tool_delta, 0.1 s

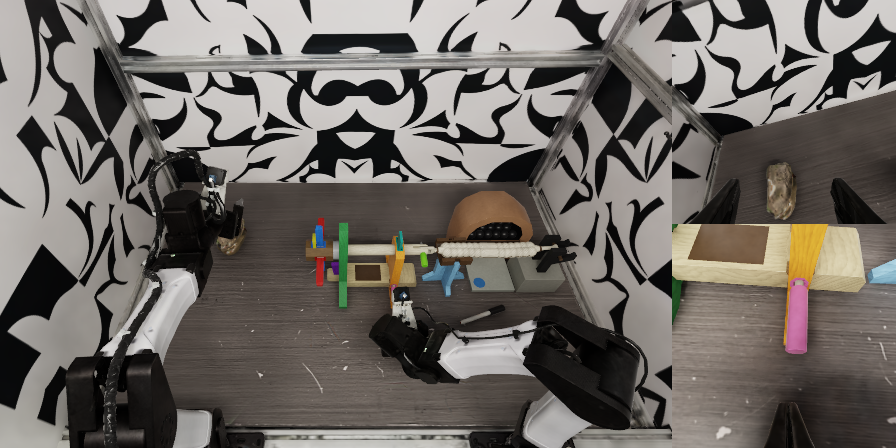R 141 856 383, -4 72 70, 100 -1 7, 0. L -249 619 572, 7 32 95, 96 22 -15, 65. Camera 882, 0 78 63, 100 0 0

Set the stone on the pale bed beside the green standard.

R513502510495507506500 L466498520500501494510
